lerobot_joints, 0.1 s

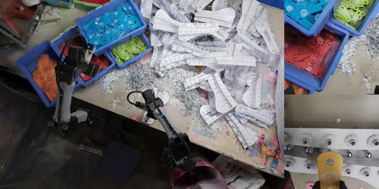R joints 52 107 79 -65 1 -43, 205 -53 73, -2 -5 -100, 100 8 -2, 23. L joints 12 76 99 -85 6 12, 271 350 313, 47 0 -88, -3 -100 -1, 93. Camera 51 -40 1408, 16 7 -98, 41 -91 0
{"right_j1.pos": 51.7, "right_j2.pos": 106.9, "right_j3.pos": 79.3, "right_j4.pos": -65.4, "right_j5.pos": 0.8, "right_j6.pos": -42.7, "right_grip.pos": 25, "left_j1.pos": 12.0, "left_j2.pos": 76.4, "left_j3.pos": 98.5, "left_j4.pos": -84.6, "left_j5.pos": 5.5, "left_j6.pos": 12.4, "left_grip.pos": 100}

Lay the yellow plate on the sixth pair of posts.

{"right_j1.pos": 52.0, "right_j2.pos": 108.0, "right_j3.pos": 77.8, "right_j4.pos": -62.5, "right_j5.pos": 0.9, "right_j6.pos": -41.3, "right_grip.pos": 14, "left_j1.pos": 12.0, "left_j2.pos": 76.4, "left_j3.pos": 98.5, "left_j4.pos": -84.6, "left_j5.pos": 5.5, "left_j6.pos": 12.4, "left_grip.pos": 100}
